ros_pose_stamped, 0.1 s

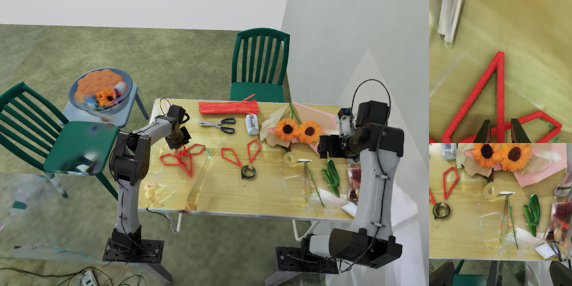R 273 -353 317, 46 1 -89, 1 -100 0, 92. L 468 187 31, 29 -13 -95, 48 -84 26, 21. Camera -185 1 985, 57 3 -82, 5 -100 -1
right_pose: {position: {x: 0.2726, y: -0.3531, z: 0.3173}, orientation: {x: -0.971, y: -0.007, z: -0.237, w: 0.003}}
right_gripper: {position: 0.0922}
left_pose: {position: {x: 0.4677, y: 0.1866, z: 0.0314}, orientation: {x: 0.951, y: 0.263, z: 0.123, w: 0.103}}
left_gripper: {position: 0.0211}

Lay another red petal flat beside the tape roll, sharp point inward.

right_pose: {position: {x: 0.2727, y: -0.3531, z: 0.3175}, orientation: {x: -0.971, y: -0.007, z: -0.238, w: 0.003}}
left_pose: {position: {x: 0.4700, y: 0.1863, z: 0.0335}, orientation: {x: 0.951, y: 0.263, z: 0.124, w: 0.104}}
left_gripper: {position: 0.0220}
